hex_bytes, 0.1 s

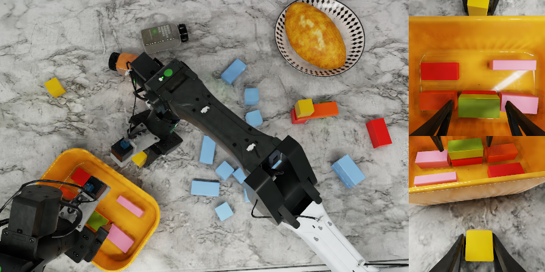R -138 735 144, -49 71 -51, -73 0 69, 38. L -226 707 15, 22 92 32, 82 0 -57, 76. Camera 749, 0 97 25, 100 0 0

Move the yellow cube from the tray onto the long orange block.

8068027F6800800800FFF81D8007CE81A84780A296
